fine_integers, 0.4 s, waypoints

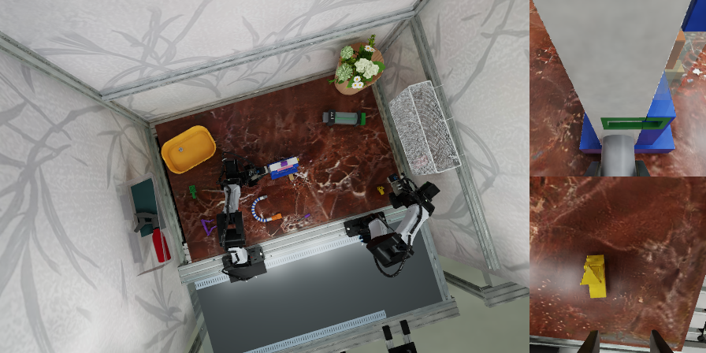R 108 -456 73, 21 -2 -98, 18 -98 6, 35. L 373 95 43, 2 -87 -50, -100 -3 1, 22. Camera 285 116 1378, 5 -1 -100, -27 -96 0
10829,-45590,7250,30728,2834,3189,3486,37252,9523,4251,16124,-15554,9227,2173

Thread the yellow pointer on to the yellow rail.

10952,-43623,6941,31446,3334,3789,3560,37236,9504,4246,16110,-15544,9228,1050
